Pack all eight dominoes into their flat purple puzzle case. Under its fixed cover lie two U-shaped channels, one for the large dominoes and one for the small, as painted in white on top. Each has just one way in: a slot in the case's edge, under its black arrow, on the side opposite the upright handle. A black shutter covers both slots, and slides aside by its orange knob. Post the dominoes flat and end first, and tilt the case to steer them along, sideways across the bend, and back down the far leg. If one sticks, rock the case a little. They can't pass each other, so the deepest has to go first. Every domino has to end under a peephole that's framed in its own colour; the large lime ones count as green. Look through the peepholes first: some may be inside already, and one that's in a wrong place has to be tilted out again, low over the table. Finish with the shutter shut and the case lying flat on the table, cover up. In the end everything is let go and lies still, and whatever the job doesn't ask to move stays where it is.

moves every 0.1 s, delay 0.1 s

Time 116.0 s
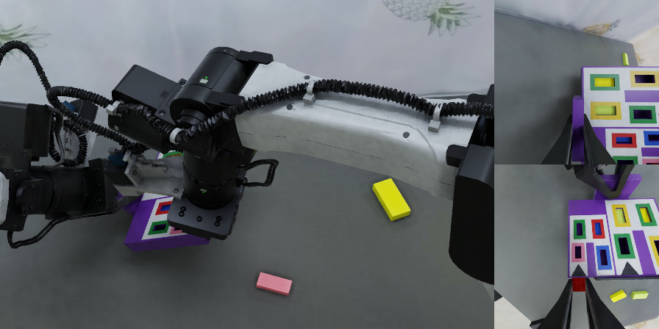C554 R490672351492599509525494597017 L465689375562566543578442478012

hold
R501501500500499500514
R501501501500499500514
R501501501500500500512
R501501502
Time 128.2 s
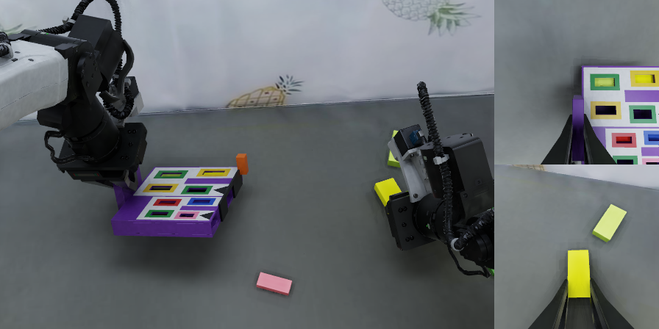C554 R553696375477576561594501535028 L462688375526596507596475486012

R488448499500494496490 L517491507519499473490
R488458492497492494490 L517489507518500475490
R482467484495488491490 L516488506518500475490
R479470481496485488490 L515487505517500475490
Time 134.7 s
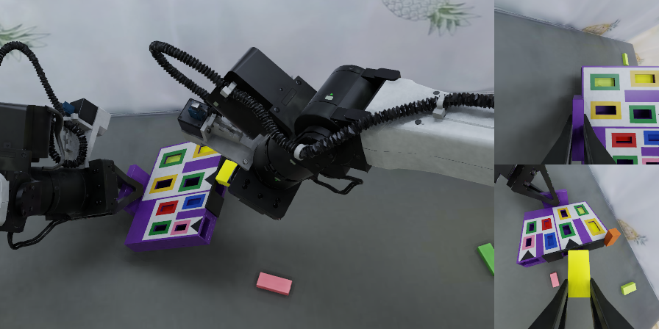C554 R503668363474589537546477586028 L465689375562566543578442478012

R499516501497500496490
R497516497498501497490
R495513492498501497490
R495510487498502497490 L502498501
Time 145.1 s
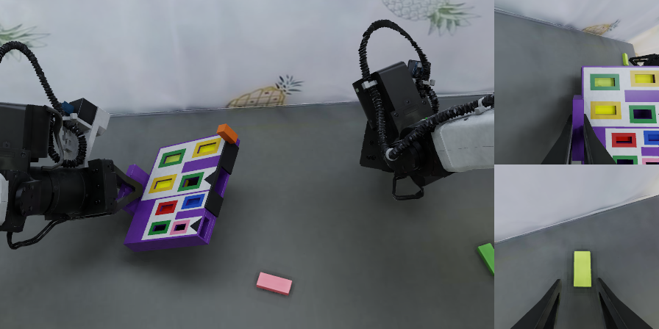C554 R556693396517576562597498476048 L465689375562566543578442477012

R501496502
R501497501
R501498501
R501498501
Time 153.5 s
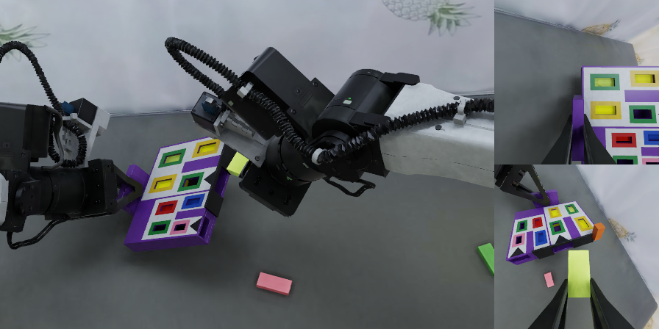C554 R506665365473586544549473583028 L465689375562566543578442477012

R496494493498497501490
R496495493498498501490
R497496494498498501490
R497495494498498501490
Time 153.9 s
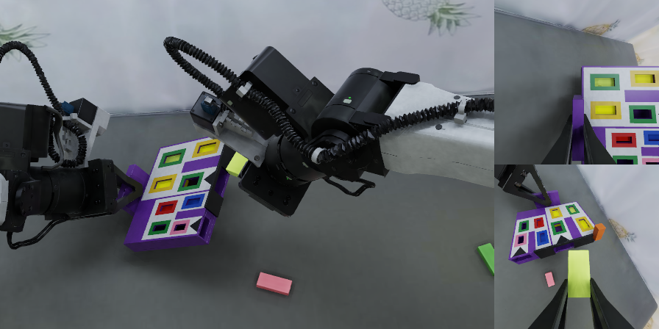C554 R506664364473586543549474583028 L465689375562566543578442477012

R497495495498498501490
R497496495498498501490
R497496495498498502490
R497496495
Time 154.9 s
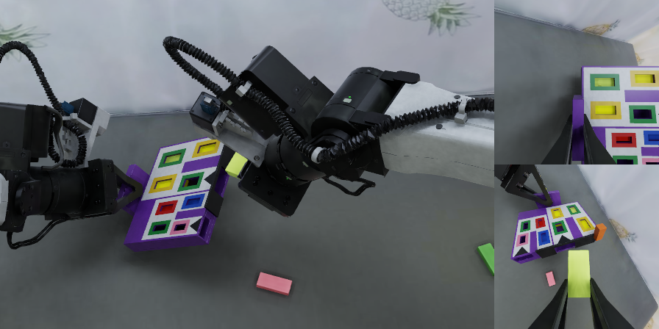C554 R505664364473586542548474584028 L465689375562566543578442477012

R498498495497498499490
R498500495497498499490
R498500495497498499490
R498499495
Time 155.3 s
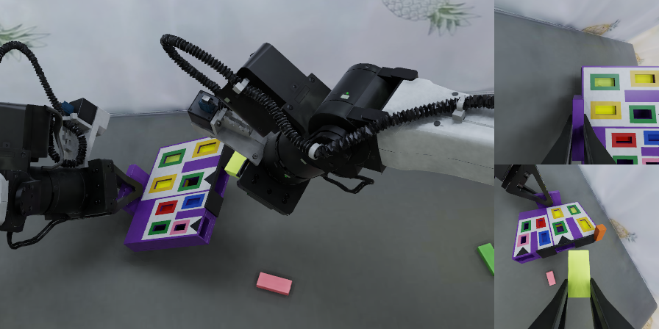C554 R505664364474587542548474584028 L465689375562566543578442477012

R498498495
R498498496
R498498496
R497498495
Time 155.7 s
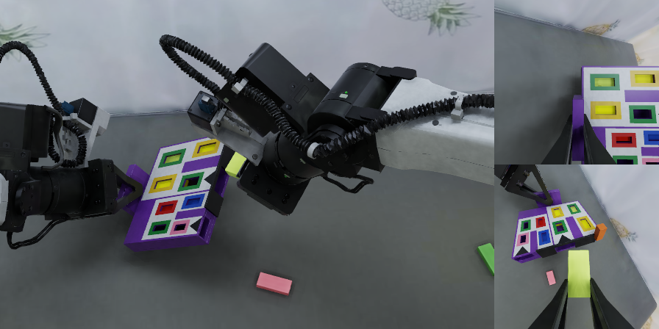C554 R505664364474587541548475584028 L465689375562566543578442477012

R497498496
R497498496
R497499495
R498499495
R498499495
R498499495
R498499495
R498499495
R498499496
R498498497
R498499498
hold
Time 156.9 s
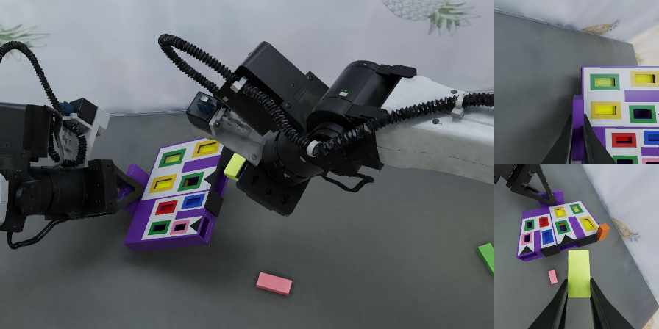C554 R505664363473588540547476585028 L465689375562566543578442477012

hold
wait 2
R496502501
R491504501500499499490
R492508501499499498490
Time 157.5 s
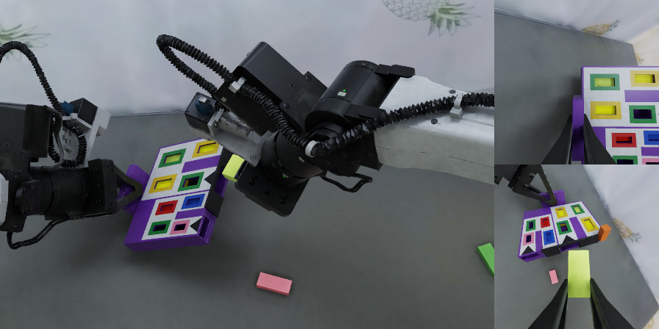C554 R504664363473588539546476585028 L465689375562566543578442477012

R495511501498499498490
R499513501498500497490
R499514501498500497490
R500515502498500496490
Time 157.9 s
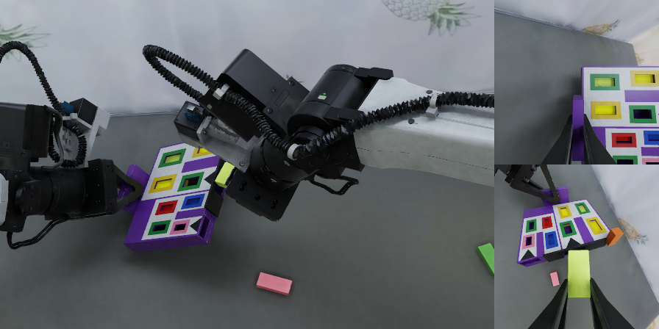C554 R502668363477590536545477586028 L465689375562566543578442478012

R499516502498500497490
R497512497499501498490
R497510490500502498490
R496510487499503496490
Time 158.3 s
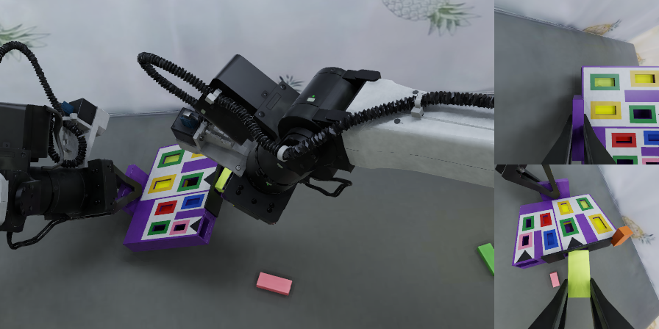C554 R501670362477591535544478587028 L464689375561566543578442478012

R496509486499505495490
R497508488495505491490
R496507488492505487490
R495506489487502484490 L501499501
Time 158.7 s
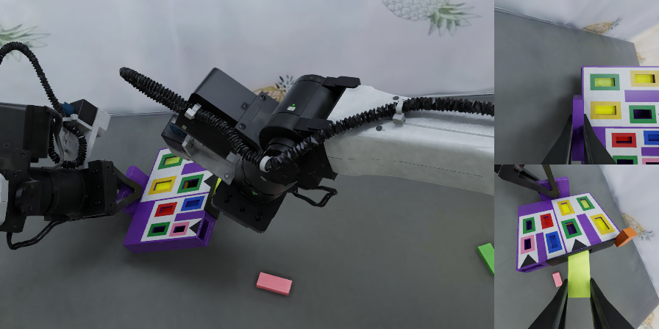C554 R500670361486592537548474584028 L464689375561566543579442477012

R494506489485499483490 L501499501
R496506491484492488490
R498506493483486494490
R498507496483484499490
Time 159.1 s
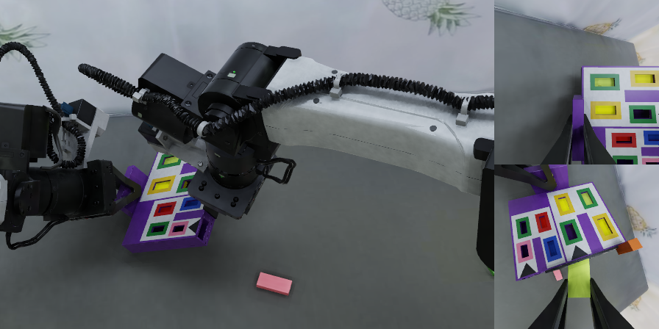C554 R498670363499596528543475587028 L464689375561566543578442477012

R497508499484484501490
R496508499487486501490
R497508499490488501490
R497507499491490500490
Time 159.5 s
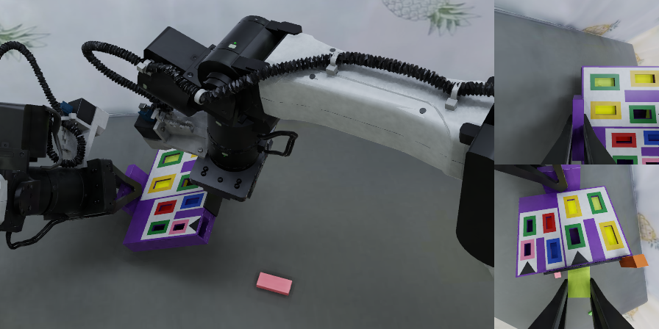C554 R496670365495598518534484593028 L464688375562566543578441478012

R498507500491491500490
R499507500492492500490
R500506500493493500490 L500502499
R502505500493494500490 L500502499
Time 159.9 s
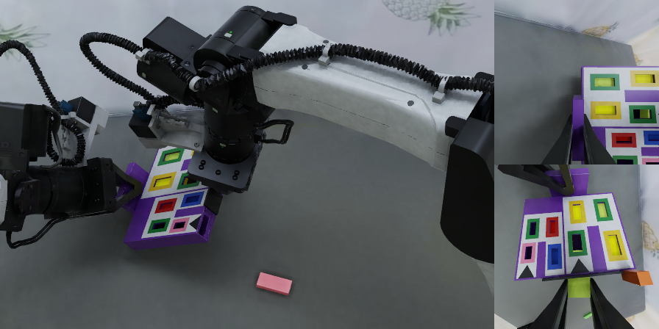C554 R495671366493599514527489596028 L464688376562565544578441478012

R502505500494495499490 L500502499
R501505498495496500490 L499502498
R501505498496497500490 L500502498
R502505498496498500490 L500502499
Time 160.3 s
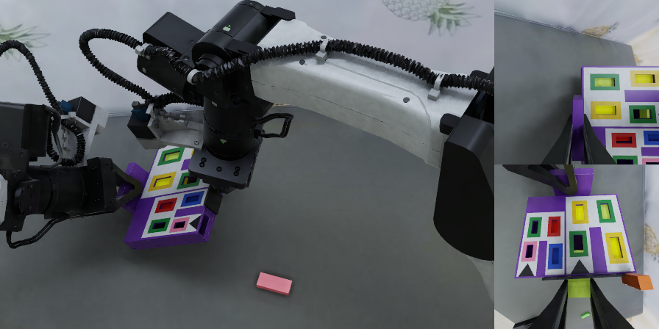C554 R495671367494599512525490596028 L464688376562565544578441478012

R502505498496498500490 L500502498
R502505498496498500490 L499502498
R501505497496498500490 L499502499
R501505498496499500490 L499502499
R501505497496499500490 L499502498
R502505498496499500490 L499502498
R502505498496499500490 L499502499
R502505498496499500490 L499502499
R501505497496499500490 L499502498
R501505497496499500490 L499502499
R502505498496499500490 L499502499
R502505498496499500490 L500502498
R502505498496499500490 L499502498
R501505498496499500490 L499502499
R502505498496499500490 L499502499
R501505497497499500490 L499502499
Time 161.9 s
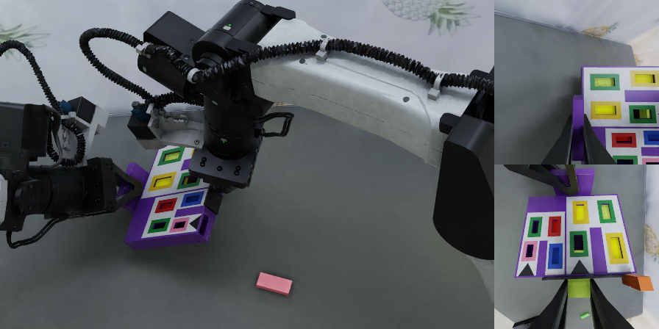C554 R495671367493599511524491597028 L465688376562565544578441478012

R501505497497499500490 L499502499
R501505498497499500490 L499502499
R502505498 L499502499
R502505498 L500502498
R501505497 L500502499
R502505498497499500514 L499502499
R502505498497499500513 L499502499
R502505499498499499511 L499502499
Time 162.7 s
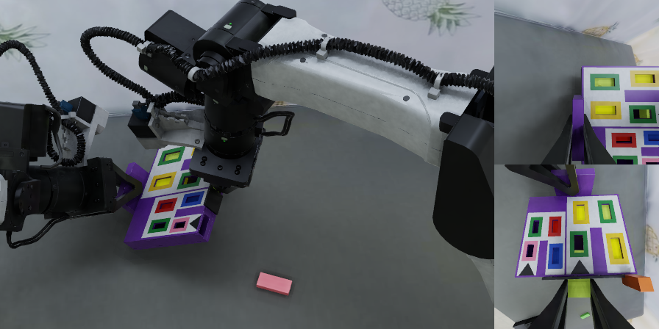C554 R495671366493599510524492597039 L464688376562565544578441478012

R502505500 L499502499
R502505501 L500502498
R503505502 L500502499
R507501501 L499502499
R512496499 L500502499
R523488497499500499500 L500502499
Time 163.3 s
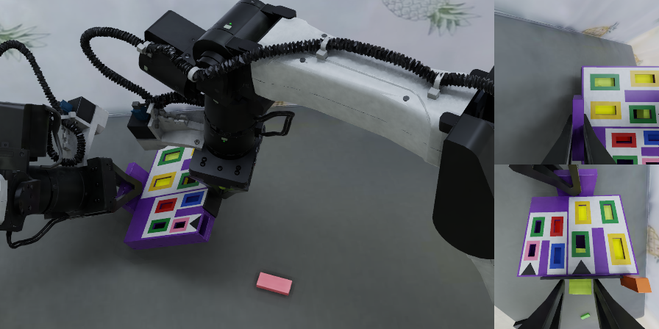C554 R495671366492599510524492597039 L464688376562565544578441478012

R535480495499501500500 L500502499
R548480492501505502500 L499502499
R555479490503509504500 L499502499
R549482491506510506500 L499502499
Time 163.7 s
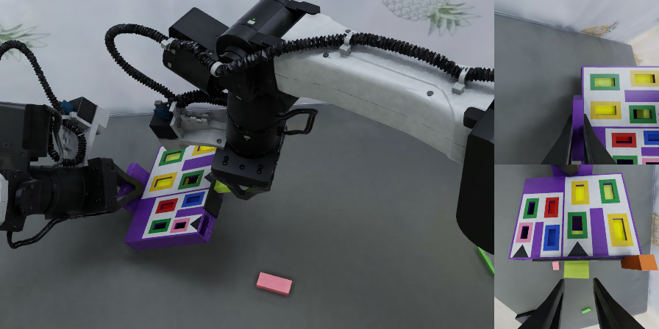C554 R507669364495600507527495596039 L465688375562565544578441477012

R542490495508513509500 L499502499
R539498498509515511500 L499502499
R537502500509516510500 L499502499
R536501502510517511500 L498502499
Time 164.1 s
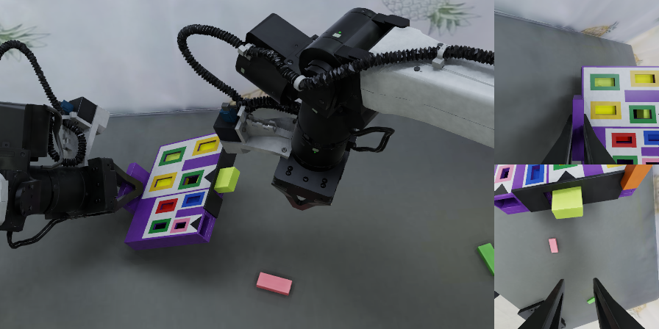C554 R522669360491599511538493592039 L465688375562565544578441477012

R535500503511518512500 L499502499
R535501502510517511500 L499502499
R536501502511518511500 L498502499
R536502502511518512500 L498502499
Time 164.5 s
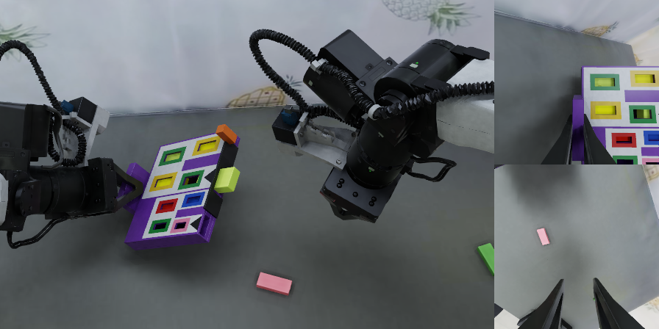C554 R536671358486597520554491584039 L465688375562565544578441477012

R535504501510517511500 L499502499
R536503501510517511500 L499502499
R536504501510517511500 L498502499
R535505500510516510500 L498502499
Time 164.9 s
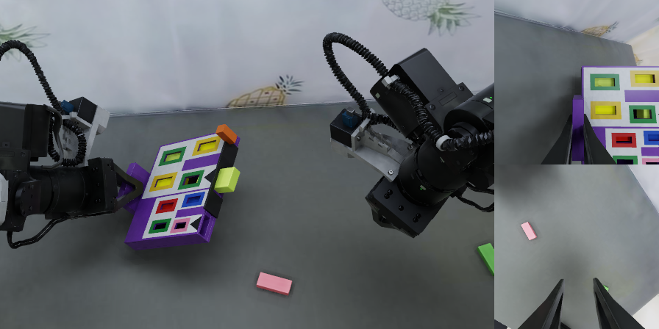C554 R547673357482595527566491574039 L465688375562565544578441477012

R536505499510516510500 L499502499
R536505499510516510500 L499502499
R534506499510515509500 L498502499
R535506498510514509500 L498502499
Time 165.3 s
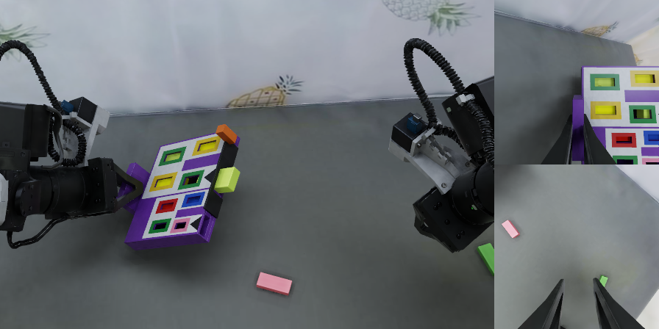C554 R561675355481591537581494558039 L465688375562565544578441477012

R536507498510513509500 L499502499
R534507499510511508500 L499502499
R532509498510510507500 L498502499
R531512498510508507500 L498502499
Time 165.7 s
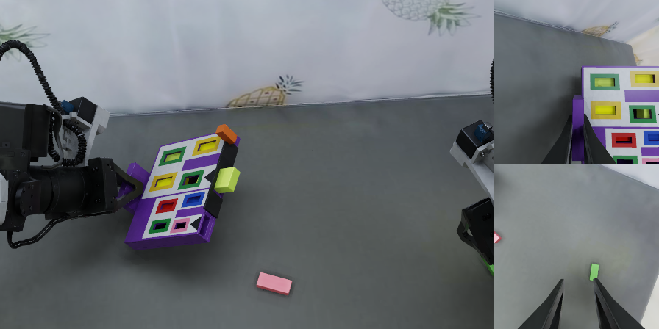C554 R573678353481588544590498544039 L465688375562565544578441477012

R526511499510506506500 L499502499
R518515500509503504500 L498502499
R510517503509499502500 L498502499
R507519503509499502500 L499502499
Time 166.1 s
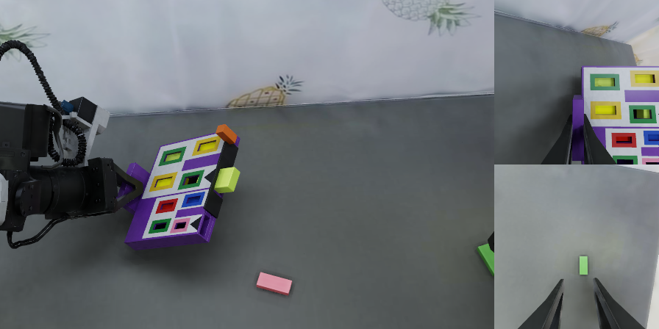C554 R581683351480585548594503534039 L465688375562565544578441477012

R506513505509499500500 L499502499
R503510507509498499500 L498502499
R502508508508498498500 L498502499
R502509507507499499500 L498502499
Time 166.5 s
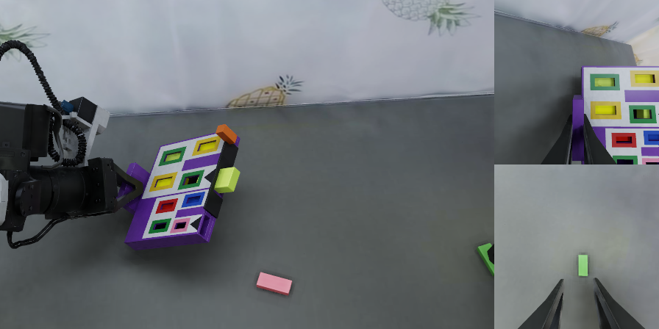C554 R582687351479584550594504534039 L465688375562565544578441477012

R502510506506499499500 L499502499
R502510506506499499500 L499502499
R502511505506499499500 L499502499
R502510505506500498500 L499502499
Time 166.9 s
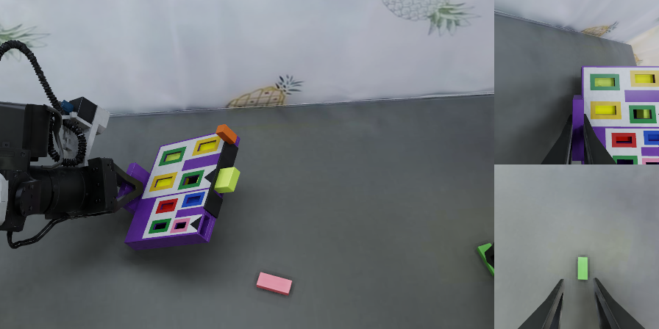C554 R582689352479583552594503534039 L465688375562565544578441477012

R502509504505500498500 L498502499
R502506504505500498500 L498502499
R503504504505501499500 L499502499
R503504504504501499500 L499502499
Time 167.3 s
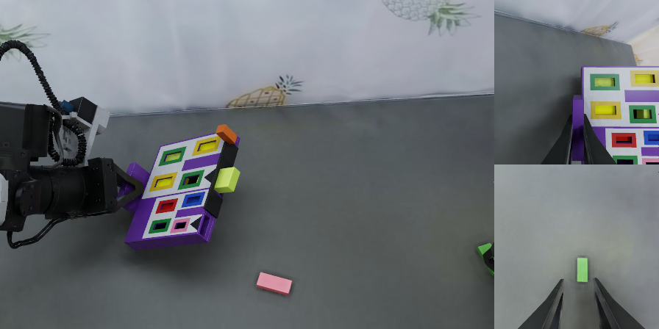C554 R582691352479582553594502534039 L465688375562565544578441477012

R502504503504500499500 L498502499
R502504503503500499500 L499502499
R502504502503500499500 L499502499
R502504502503500499500 L499502499
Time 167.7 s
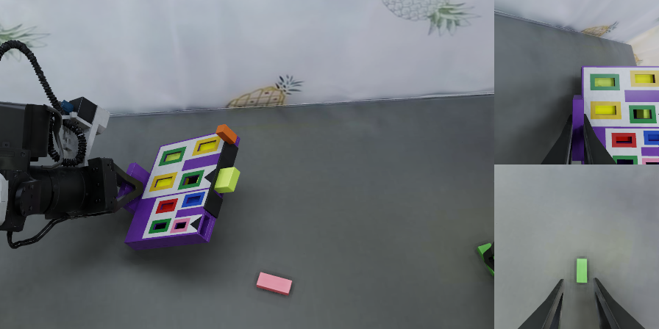C554 R582691352479583552594502534039 L465688375562565544578441477012

R502503503504500499500 L499502499
R502502503504500499500 L499502499
R502503503504500499500 L499502499
R502503503504500499500 L499502499
R502503503504500499500 L499501499
R502503502504500499500
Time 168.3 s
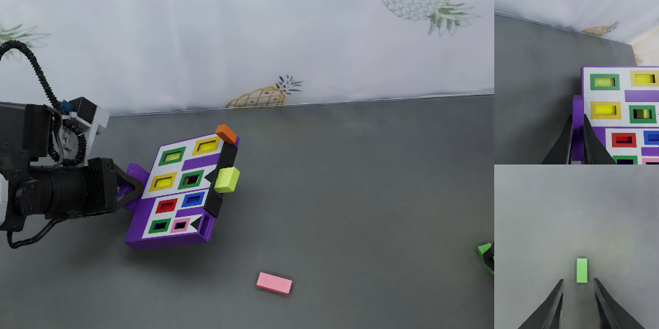C554 R582691352479582553594502534039 L465688376562565544578441478012

R502503502504500499500
R501502502503500499500
R501502502
R501502502
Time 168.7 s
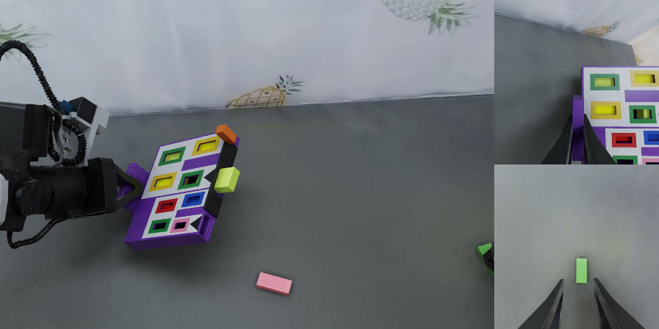C554 R582692352479582553594502534039 L465688375562565544578441478012

R500502502
R500502501
R501502501
R501502501
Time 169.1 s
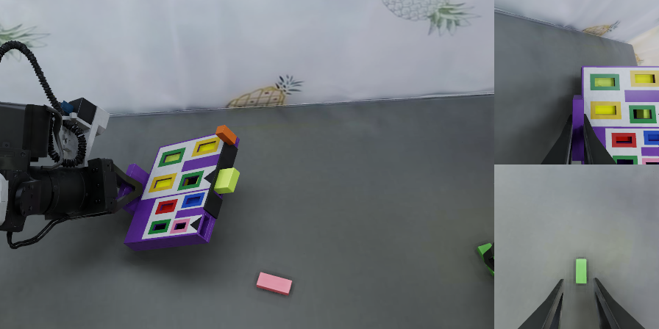C554 R582691352479582553594502534039 L465689375562566543578441478012

R500503501
R500503501
R501502501
R501502501
R501507500
R502513500
R503520499502501499500
R504522500503502499500
R504520502504502499500
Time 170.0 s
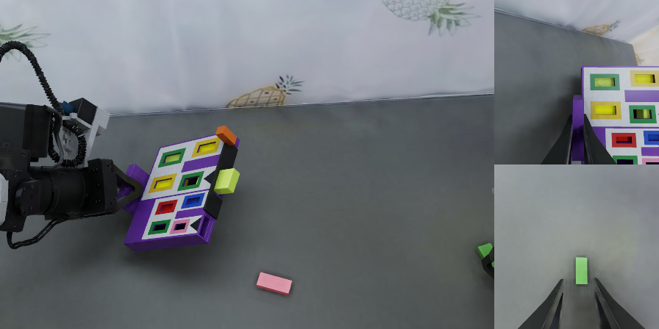C554 R582698351479583552594503533039 L465689375562566543578441478012

R505515504505501498500
R504510506505501498495
R504507507505500498495
R502506504504500499462
